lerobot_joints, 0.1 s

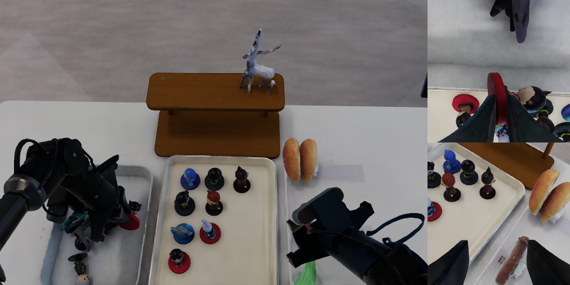R joints 35 69 -42 -9 22 5, 281 -126 180, 61 37 -69, 58 -81 7, 47. L joints -7 98 -66 -18 63 -90, 306 215 101, -3 -27 -96, 100 3 -4, 9. Camera 5 -12 866, 52 7 -85, 6 -100 -4
{"right_j1.pos": 34.6, "right_j2.pos": 68.9, "right_j3.pos": -41.8, "right_j4.pos": -8.9, "right_j5.pos": 21.9, "right_j6.pos": 4.5, "right_grip.pos": 47, "left_j1.pos": -6.7, "left_j2.pos": 97.6, "left_j3.pos": -66.1, "left_j4.pos": -17.7, "left_j5.pos": 63.5, "left_j6.pos": -89.7, "left_grip.pos": 9}

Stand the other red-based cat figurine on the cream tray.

{"right_j1.pos": 38.7, "right_j2.pos": 69.8, "right_j3.pos": -37.7, "right_j4.pos": -12.5, "right_j5.pos": 10.2, "right_j6.pos": 5.2, "right_grip.pos": 49, "left_j1.pos": -6.3, "left_j2.pos": 94.3, "left_j3.pos": -64.2, "left_j4.pos": -19.1, "left_j5.pos": 64.1, "left_j6.pos": -77.4, "left_grip.pos": 0}
